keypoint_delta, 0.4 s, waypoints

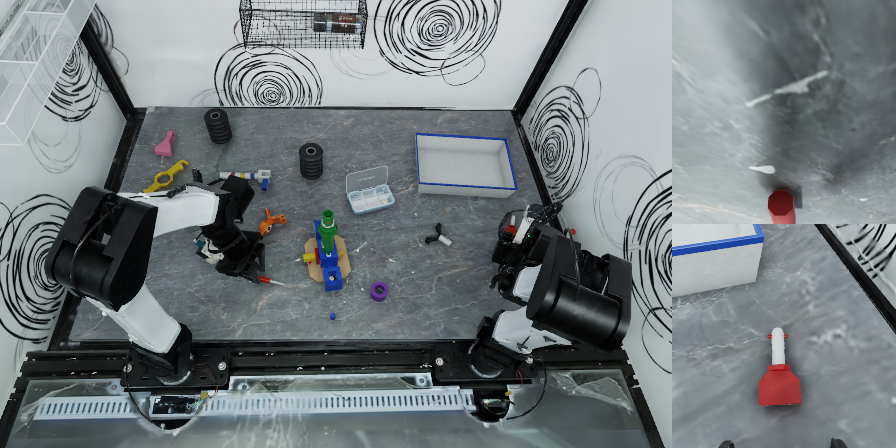R 441 812 478, 29 54 79, 94 -2 -33, 45. L -154 827 390, 32 93 -15, 32 4 95, 25. Camera 860, 2 85 53, 100 -3 0

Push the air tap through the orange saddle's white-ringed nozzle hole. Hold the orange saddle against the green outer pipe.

R499500500497499501505500498 L484468501523484535504508536
